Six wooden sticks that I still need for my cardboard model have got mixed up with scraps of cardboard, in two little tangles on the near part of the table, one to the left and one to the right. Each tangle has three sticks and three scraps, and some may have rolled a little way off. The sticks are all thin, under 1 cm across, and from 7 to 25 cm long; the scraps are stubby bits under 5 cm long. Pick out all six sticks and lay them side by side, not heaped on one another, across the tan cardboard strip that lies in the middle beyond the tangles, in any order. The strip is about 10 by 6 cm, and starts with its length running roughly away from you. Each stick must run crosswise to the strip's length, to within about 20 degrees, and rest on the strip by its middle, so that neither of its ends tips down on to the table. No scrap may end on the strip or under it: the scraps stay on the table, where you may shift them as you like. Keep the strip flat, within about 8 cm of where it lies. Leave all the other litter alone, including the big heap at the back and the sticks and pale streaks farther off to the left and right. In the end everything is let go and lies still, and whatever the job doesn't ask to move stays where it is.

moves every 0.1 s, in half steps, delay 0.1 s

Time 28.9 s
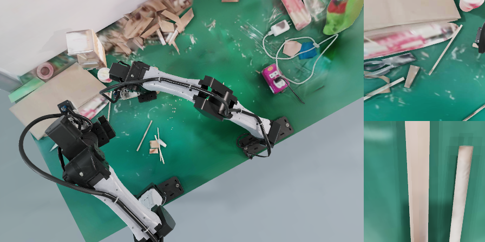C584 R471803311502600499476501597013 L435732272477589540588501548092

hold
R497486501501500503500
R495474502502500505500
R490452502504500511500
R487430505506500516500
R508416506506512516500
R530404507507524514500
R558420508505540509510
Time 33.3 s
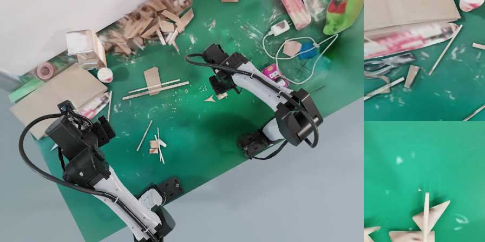C584 R539793314501600499590500544023 L435732272477589540588501548092

hold
hold
R498514510500500500490
R495528520500502500490
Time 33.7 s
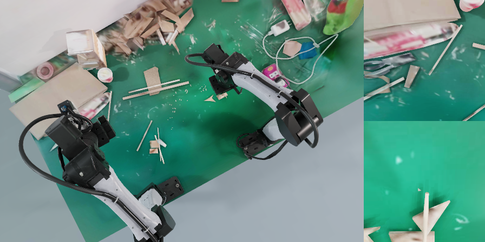C584 R538794315500600499590500544018 L435732272477589540588501548092

R498540523498504499495
R501548518494502495500
R504542511492502494500
R503538503494500495500
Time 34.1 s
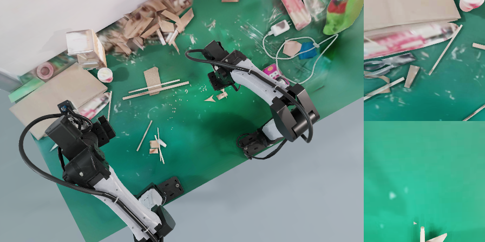C584 R537798319499600501592501540013 L435732272477589540588501548092

R503534499495498496500
R505534494494496495500
R506534492494498495500
R505528494494498495500
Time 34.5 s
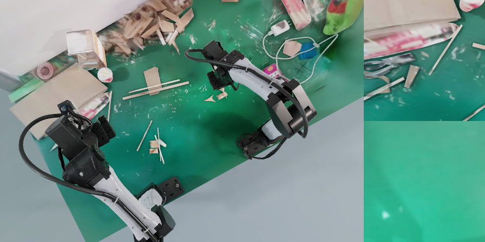C584 R537802320498600501592501540013 L435732272477589540588501548092

R505528494494498495500
R504528495494496495500
R504530495494498495500
R505524494494498495500
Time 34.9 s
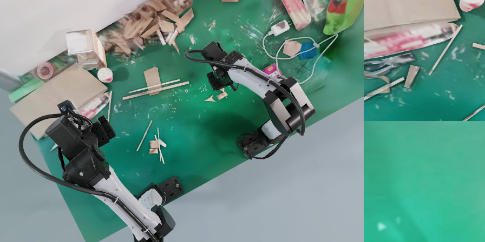C584 R537804320499600501592501540013 L435732272477589540588501548092

R505518494495496496500
R505518494495496496500
R505516494495498496500
R505516494495498496500
R505516494495498496500
R506518492495496496500
R506518492495496496500
R506516492495498496500
R506516492495498496500
R505518494495498496500
R505516494495496496500
R506518492495496496500
R505516494495496496487
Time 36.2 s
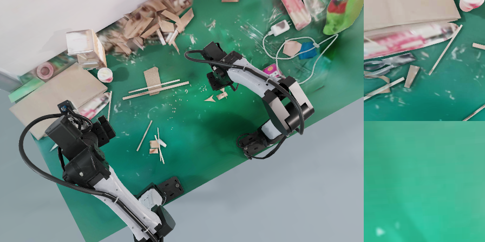C584 R537804320499600501592501540013 L435732272477589540588501548092

R506518492495498496486
R504516491493496497500
R505516489493496497500
R504516491493496497500
R502502496494498495499
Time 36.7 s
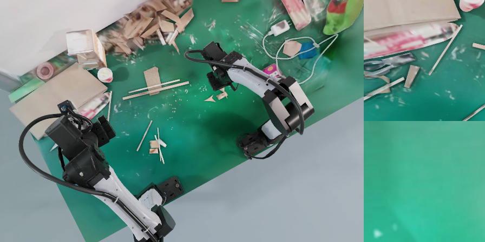C584 R537804320499600502592500540002 L435732272477589540588501548092

R497486501494498495499
R494470504495498498499
R490452508
R487436514
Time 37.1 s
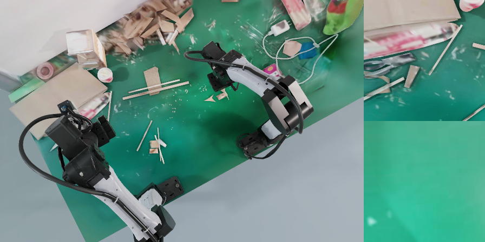C584 R539803318503600497592498540002 L435732272477589540588501548092

R485424515506498507499
R483434519509498509499
R479452521511498509499
R484468517507498508499
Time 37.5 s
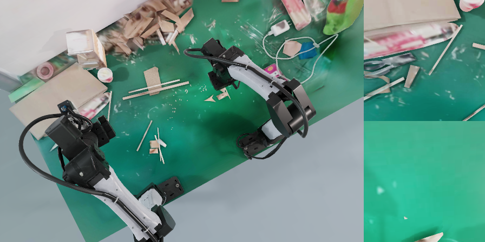C584 R539797319503600497592498540002 L435732272477589540588501548092

R487472514506498507499
R487472514506498507499
R485472515506498507499
R487476514506498505499
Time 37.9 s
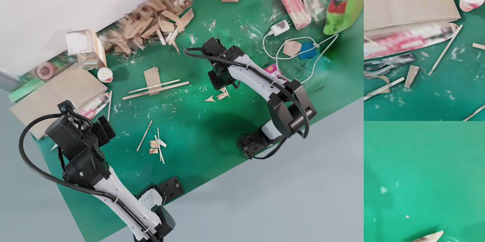C584 R538795319502600498591499541002 L435732272477589540588501548092

R492486507
R497494501
hold
hold
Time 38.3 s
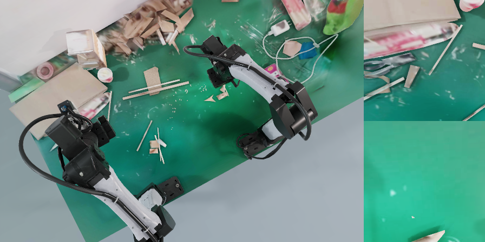C584 R537793320501600499591500541002 L435732272477589540588501548092

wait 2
R476500500500486500499
R452498500500472500499
R428502499501458498499
R422514493496452494499
R422520489495448491499
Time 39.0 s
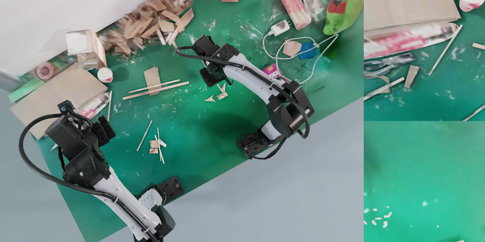C584 R527791321498600502583500556002 L435732272477589540588501548092

R421518491497448492499
R420518493498446495499
R422518493499446493499
R422520493497446492499
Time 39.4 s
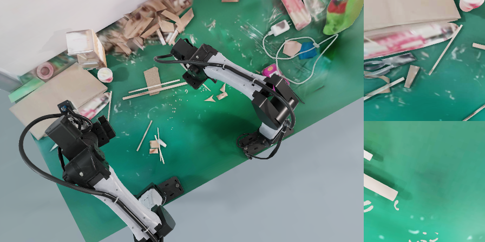C584 R512790321498600502564500577002 L435732272477589540588501548092

R422522493498444490499
R419522494500444491499
R421524495501444492499
R421524495501444492499
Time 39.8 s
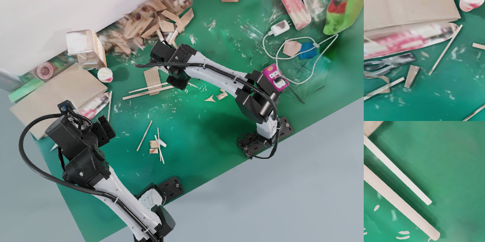C584 R498790320498600501540500592002 L435732272477589540588501548092

R423526496501444492499
R423528496501442492499
R423530496501442492499
R421530495501442492499
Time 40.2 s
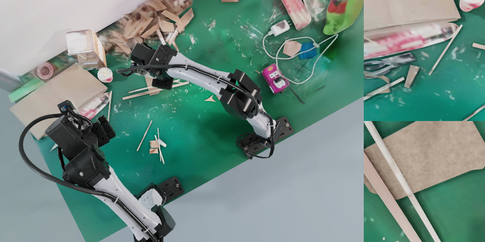C584 R484789320497600502513499599002 L435732272477589540588501548092

R423530496501444492499
R449532497501458492499
R458546496501464492499
R466554498502468490499
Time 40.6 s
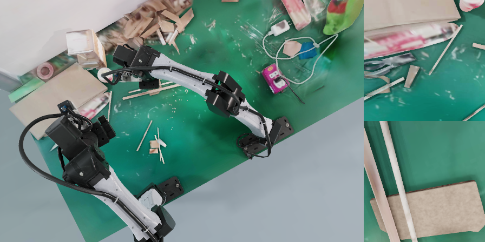C584 R473789320496600502490497599002 L435732272477589540588501548092

R465558495502470490499
R477556492500478489499
R490556493500486491499
R499556497500492491499
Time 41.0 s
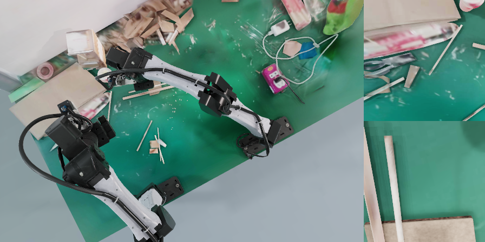C584 R468792319496600503478496598002 L435732272477589540588501548092

R504558495498496490499
R507564494499496488499
R512570492498498486499
R515574491496498485499
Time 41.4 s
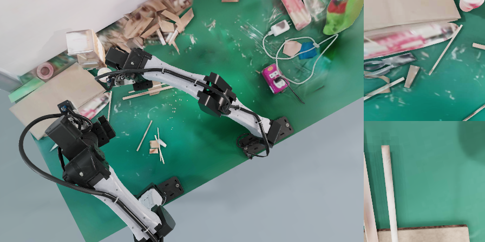C584 R466793320494600504477495597002 L435732272477589540588501548092

R515576491496498485499
R515572491496498485499
R518566490496500485499
R516560490498500486499
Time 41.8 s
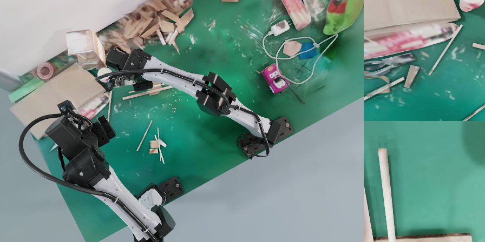C584 R466796320495600503477495597002 L435732272477589540588501548092

R515556491497500488499
R515554491497500488499
R515552491497500488499
R512544492499500488499
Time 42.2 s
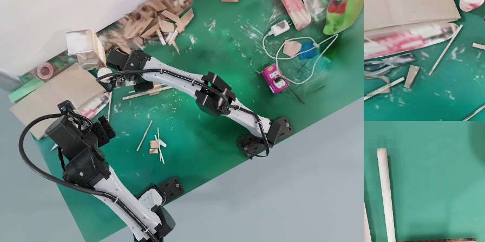C584 R467799320497600503476497597002 L435732272477589540588501548092

R507530494499500493499
R502512496
hold
hold
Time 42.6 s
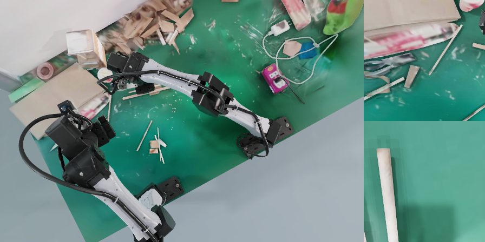C584 R468803319501600502476498597002 L435732272477589540588501548092

hold
R500500500500500500514
R500500500500500500508
hold
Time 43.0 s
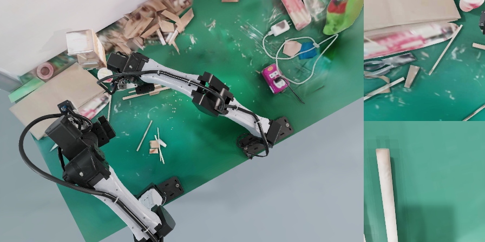C584 R468803319501600502476498597012 L435732272477589540588501548092

hold
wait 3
R497488501501500503500
R495476502502500505500
R492454503504500511500 L513522499495510498460
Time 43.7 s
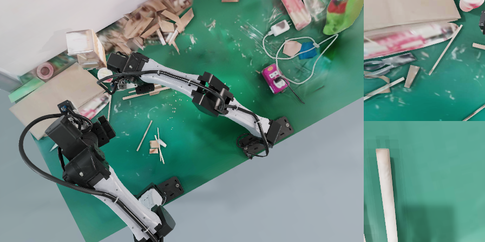C584 R468803319501600502476498597009 L435732272477589540588501548092

R489432506507500514500 L525544498489522495460
R500404504507502514500 L537562497485530493460
R509378504507504514500 L544562500487538494477
R511370505507506514500 L543548502491536496489
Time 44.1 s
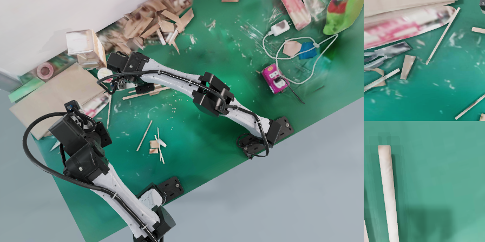C584 R470799318501600502476498597009 L438741271485593534592501539031

R526378511506512516531 L541546501491536496500
R545392518506518516531 L543548502490536498500
R566402514504522511514 L544552500490536498500
R579416520501526507500 L542552499490536498500
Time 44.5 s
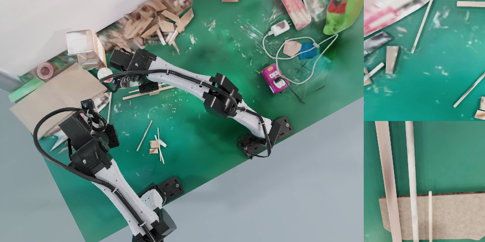C584 R476786318499600503481497598040 L444750270492595529597500524030

R581428521501528507500 L541552497490536498500
R582434517500528504500 L541552497489536500500
R582434517499528506500 L543552497489536500500
R583434515501528507500 L541552497488536501500
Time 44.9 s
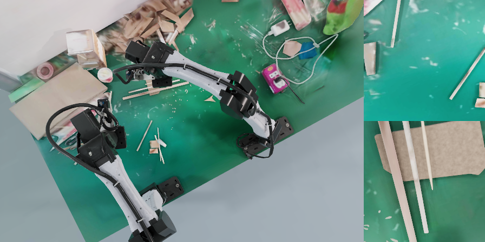C584 R489780320501600503494498600040 L450759270499597523600499507030

R586436514501528507500 L537552495487534501500
R586436513500528504500 L536554494486534502500
R586438513500528504500 L534556493485534504500
R585442510499528506500 L532558492485532504500
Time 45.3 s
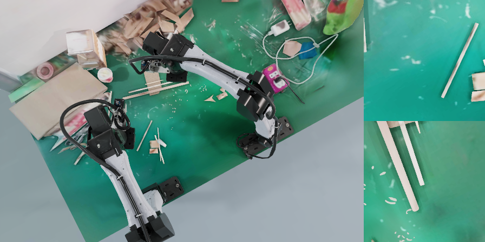C584 R502774323502600502508498600040 L456767270503599517600499490030

R586442508499526506500 L530560492482532505500
R585442505499526506500 L530562492482532505500
R579446505499524506500 L530560492482532505500
R556456501499518506500 L519546491485524504500
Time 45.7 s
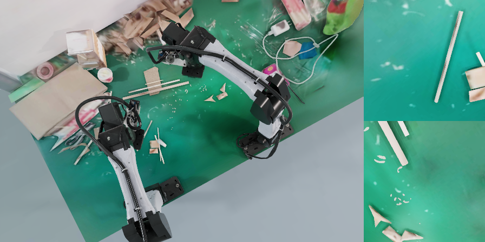C584 R516768325503600501521498598040 L461776269503600509597499474030

R547462499499516506500 L517538492487520505500
R543466497498514505500 L514536493489518504500
R546466496498514505500 L515536491489518504500
R538466498500514509500 L512532492489516504500
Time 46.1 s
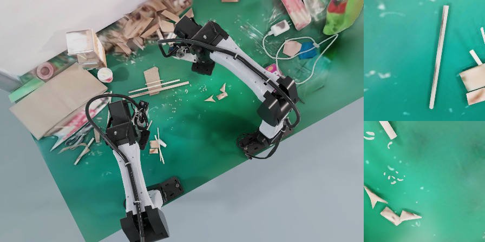C584 R523766326504600500528499596040 L464781269502600505594500466030

R531468494500510509500 L512528492491514505500
R527470493499510508500 L510524493492512503500
R526472492499508506500 L508522493492510503500
R523472493499508506500 L507522494492510503500
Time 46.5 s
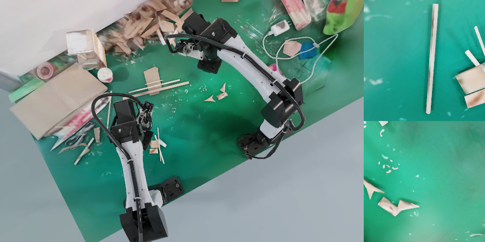C584 R527764327504600499532500595040 L465783269501600502592500462030

R523472493501508507500 L508524493492510503500
R523472493501508507500 L508522493492510503500
R519472493501506507500 L506518492493508501500
R513476491501504507500 L505514494495506502500
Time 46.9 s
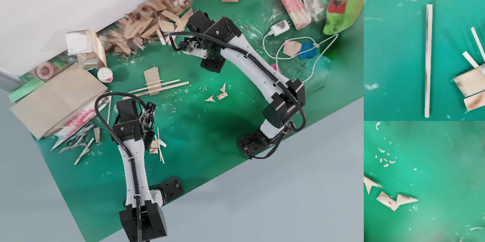C584 R529763327504600499534500594040 L466785269500600501591500459030

R509478491501504507500 L502512495496504500500
R509478491501502507500 L502512495496504500500
R509478491501502507500 L502512495496504500500
R508478493501502507500 L502512495496504500500
R505480494501502507500 L502508495
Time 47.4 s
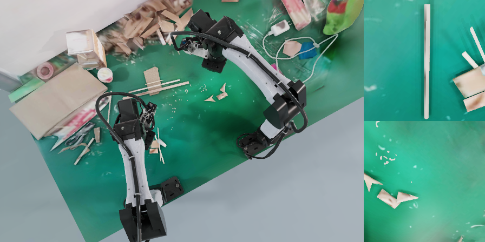C584 R530762327503600500535500594040 L466786268501600500591499458030

R502490495 L502504496
R499496497
hold
hold
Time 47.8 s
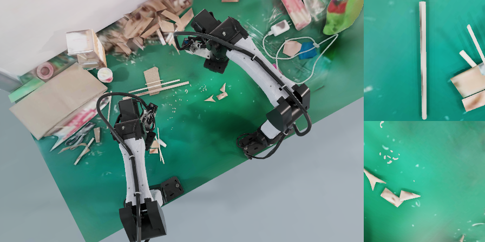C584 R530760326500600500535500594040 L467786268501600499590499457030

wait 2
L501530503500500500491
L504558506500500500491
L506578501496500500495
L507582499
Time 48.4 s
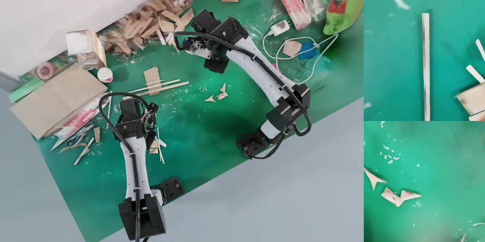C584 R530760326500600499535500594040 L467794269500600500590500456022

L505554498
L502540495
L500536500
L499536497
